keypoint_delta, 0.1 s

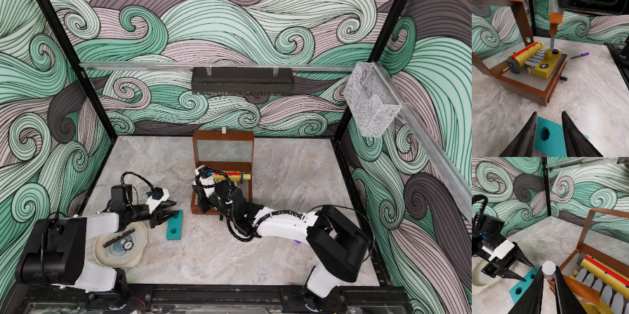R -124 685 467, -71 26 66, 69 9 71, 15. L -216 798 446, 86 36 36, 38 0 -92, 38. Camera 900, 1 75 66, 100 -1 0

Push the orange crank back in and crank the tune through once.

R502527498519530505498526484 L500500500502500496499500504
